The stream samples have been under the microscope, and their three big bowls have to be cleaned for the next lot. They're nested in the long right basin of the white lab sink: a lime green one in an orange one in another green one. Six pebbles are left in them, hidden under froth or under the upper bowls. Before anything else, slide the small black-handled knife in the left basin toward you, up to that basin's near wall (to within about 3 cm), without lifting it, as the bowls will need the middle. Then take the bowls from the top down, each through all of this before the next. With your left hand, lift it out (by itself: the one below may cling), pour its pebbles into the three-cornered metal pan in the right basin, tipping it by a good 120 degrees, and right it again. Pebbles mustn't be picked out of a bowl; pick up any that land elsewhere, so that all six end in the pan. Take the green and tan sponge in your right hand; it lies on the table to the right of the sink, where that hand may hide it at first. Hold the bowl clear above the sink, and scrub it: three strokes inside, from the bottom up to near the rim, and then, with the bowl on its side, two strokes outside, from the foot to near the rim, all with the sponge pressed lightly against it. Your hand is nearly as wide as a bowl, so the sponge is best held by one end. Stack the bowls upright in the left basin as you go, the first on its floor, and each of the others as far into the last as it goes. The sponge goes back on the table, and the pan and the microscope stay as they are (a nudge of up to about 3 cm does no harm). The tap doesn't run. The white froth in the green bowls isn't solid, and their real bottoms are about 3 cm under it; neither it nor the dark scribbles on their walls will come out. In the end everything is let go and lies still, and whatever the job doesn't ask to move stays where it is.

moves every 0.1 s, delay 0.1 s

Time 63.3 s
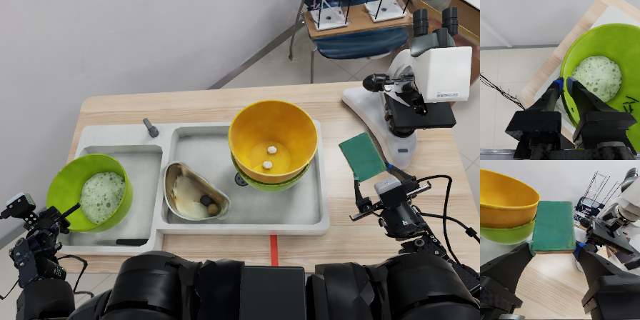C564 R554667318473520594589469532055e586622229 L361683301460570559580496559006e417628236

L501504499
L501504499
L501503499
L502503498
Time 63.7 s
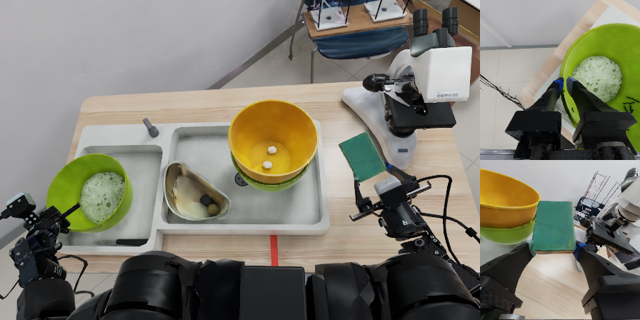C564 R554667318473520594589469532055e586622229 L361684301459570559580497559006e418628236

L501502498
L501502499
hold
L501502499
L501502499
L501502499
L501502499
L501502499
L501502499
L501501499
L501501499
hold
L501500500500500500534
L501500500500500500534
L499495501501500500525
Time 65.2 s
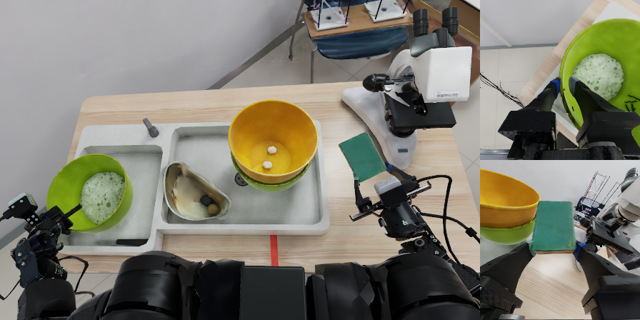C564 R554667318473520594589469532055e586622229 L362686300461572558581497559032e418628236

L495490503501499501506
L500473507502501501500
L504455512503503501500
L513461521504506502500
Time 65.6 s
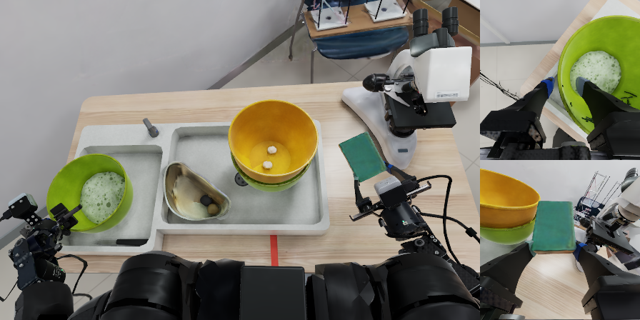C564 R554667318473520594589469532055e586622229 L363679301462572558581496558038e417627234

L522478527504508501500
L528488527503509499500
L517491519503506500500e502506503
L518491519503506500500e503508503
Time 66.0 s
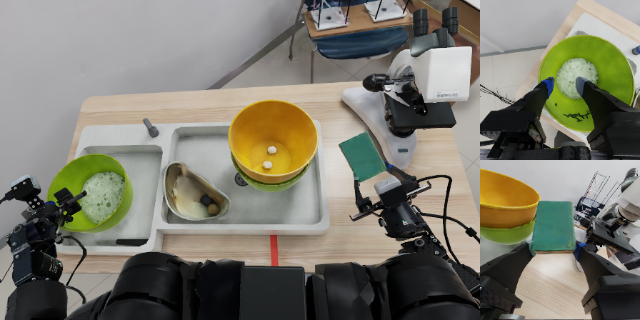C564 R554667318473520594589469532055e586622229 L371673309469571563587495549038e416625233

L524492523504507499500
L529489528505509500500
L519492518504506500500
L519493516503506500500
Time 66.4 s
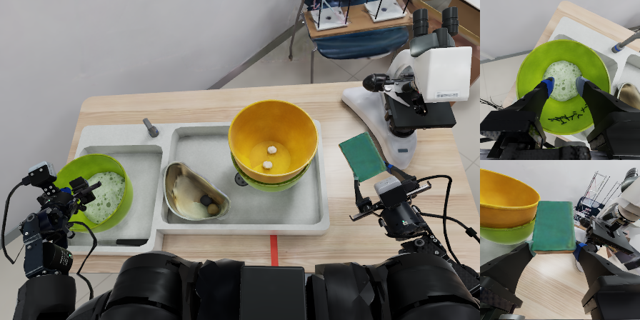C564 R554667318473520594589469532055e586622229 L381672317477569568592492539038e417627234

L525493519503507500500
L532492523504509499500
L520492517504506499500
L520493515504506499500
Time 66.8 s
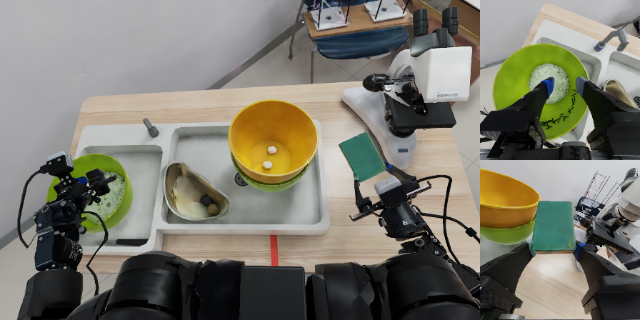C564 R554667318473520594589469532055e586622229 L391671322485568571595490530038e417627236

L527492517504507499500
L534491520504509499500
L522492515503506500500
L521492513503505500500
